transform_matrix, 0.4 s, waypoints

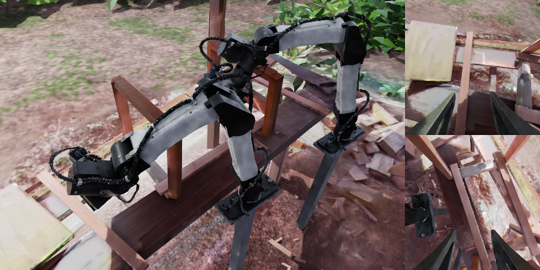R 235 163 196, 10 51 -86, 98 -22 -2, 60. L 201 622 145, 67 22 -71, 33 -94 2, 60. Camera -363 667 814, 59 -42 -69, -58 -82 0
right matrix: 0.197 0.976 0.098 0.235 0.833 -0.219 0.509 0.163 0.518 -0.019 -0.855 0.196; gripper: 0.060
left matrix: 0.665 0.329 0.671 0.201 0.248 -0.944 0.217 0.622 0.704 0.022 -0.709 0.145; gripper: 0.060

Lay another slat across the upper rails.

right matrix: 0.336 0.923 0.188 0.240 0.791 -0.385 0.476 0.112 0.512 -0.012 -0.859 0.257
left matrix: 0.647 0.279 0.709 0.210 0.190 -0.960 0.205 0.645 0.738 0.002 -0.674 0.099
